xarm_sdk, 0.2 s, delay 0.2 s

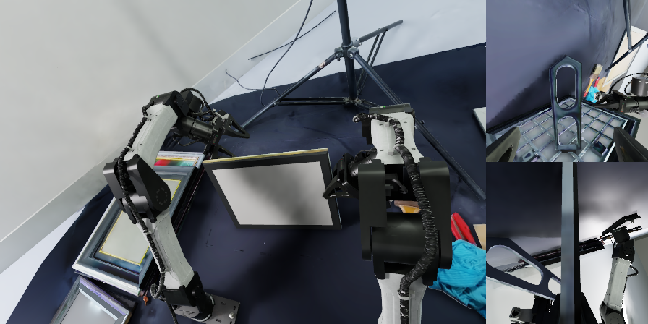R 309 -81 135, -26 77 -58, -95 -10 30, 15. L 414 171 187, 4 -72 -69, 28 -66 70, 93. Camera 2 -207 746, 48 47 -74, 25 -88 -39
right.set_servo_cartesian([309.4, -81.3, 134.5, 152.8, 49.6, -105.3])
right.set_gripper_position(137)
left.set_servo_cartesian([414.1, 171.4, 187.0, 134.8, 10.1, 13.3])
left.set_gripper_position(839)

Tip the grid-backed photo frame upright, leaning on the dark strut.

right.set_servo_cartesian([301.8, -75.4, 146.1, 148.0, 50.7, -108.3])
right.set_gripper_position(0)
left.set_servo_cartesian([414.8, 190.2, 172.9, 135.9, 12.3, 15.6])
left.set_gripper_position(850)
